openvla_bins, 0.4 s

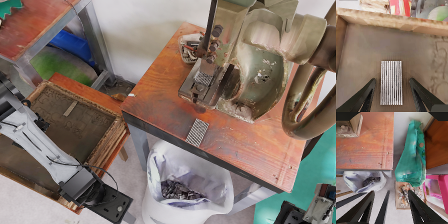R 323 247 591, 29 -12 95, 89 40 -22, 71. L -516 94 907, -50 27 82, 32 -82 47, 72. Camera 726, 0 -49 -87

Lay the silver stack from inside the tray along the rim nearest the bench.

128 128 128 128 128 128 195 132 135 133 124 131 126 200
